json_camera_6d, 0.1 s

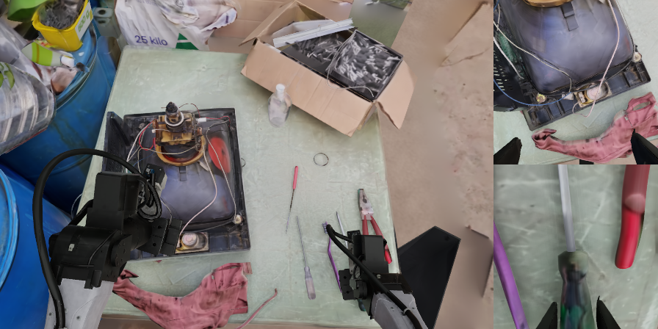R 273 282 883, 18 23 95, 97 -17 -15, 30. L -182 113 711, 10 1 99, 96 26 -10, 91. Camera 931, 1 -47 -88
{"right": {"position": [0.273, 0.282, 0.883], "rotation": [-0.130, -0.957, 0.260, 0.974, -0.172, -0.146], "gripper": 0.030}, "left": {"position": [-0.182, 0.113, 0.711], "rotation": [0.258, -0.966, -0.016, 0.961, 0.259, -0.099], "gripper": 0.091}}

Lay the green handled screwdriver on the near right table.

{"right": {"position": [0.274, 0.281, 0.882], "rotation": [-0.129, -0.959, 0.253, 0.972, -0.172, -0.157], "gripper": 0.000}, "left": {"position": [-0.182, 0.113, 0.711], "rotation": [0.259, -0.966, -0.016, 0.961, 0.259, -0.099], "gripper": 0.091}}
